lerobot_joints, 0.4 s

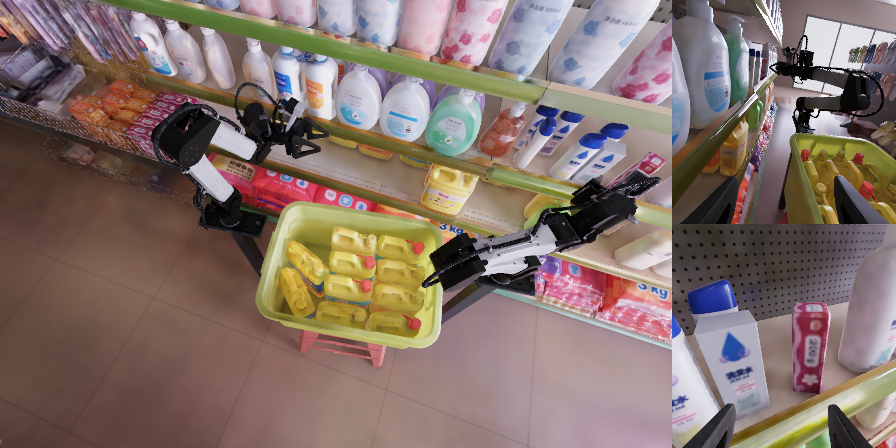R joints -62 21 21 -5 -31 1, 186 -589 409, 85 -52 -7, -53 -85 -6, 65. L joints -24 82 21 77 71 -26, 192 162 385, -9 -99 9, -98 10 19, 68. Camera -407 -17 1077, 45 10 -89, 22 -98 0
{"right_j1.pos": -62.3, "right_j2.pos": 20.9, "right_j3.pos": 20.9, "right_j4.pos": -4.7, "right_j5.pos": -30.9, "right_j6.pos": 1.3, "right_grip.pos": 69, "left_j1.pos": -23.9, "left_j2.pos": 81.6, "left_j3.pos": 20.9, "left_j4.pos": 76.5, "left_j5.pos": 70.5, "left_j6.pos": -25.7, "left_grip.pos": 72}

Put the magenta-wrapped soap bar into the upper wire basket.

{"right_j1.pos": -68.4, "right_j2.pos": 32.3, "right_j3.pos": 18.7, "right_j4.pos": 17.3, "right_j5.pos": -39.8, "right_j6.pos": 0.2, "right_grip.pos": 70, "left_j1.pos": -23.9, "left_j2.pos": 81.6, "left_j3.pos": 20.9, "left_j4.pos": 76.5, "left_j5.pos": 70.5, "left_j6.pos": -25.7, "left_grip.pos": 73}
